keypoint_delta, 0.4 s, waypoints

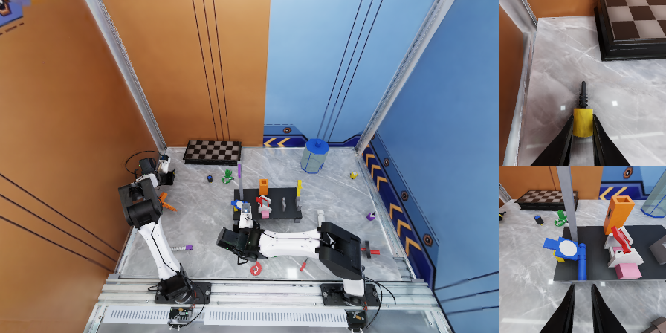R -19 793 376, -1 53 85, 100 0 2, 22. L -425 877 666, 10 73 68, 99 -3 -12, 24. Camera 897, -1 77 64, 100 1 0

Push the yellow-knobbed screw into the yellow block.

R500500500504499500495499500 L543465464539513449593513460
